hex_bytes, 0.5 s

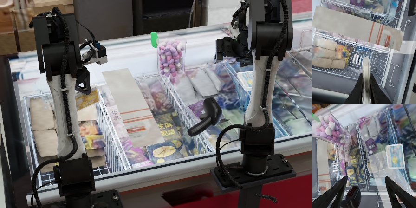R 230 818 1393, -26 83 49, 97 23 12, 85. L -206 831 1254, 38 90 20, 54 -4 -84, 15. Camera 1351, 0 58 82, 100 0 0

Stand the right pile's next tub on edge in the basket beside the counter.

8BFB349026C47D56D915F6B47DA9148AA785A9FDD7
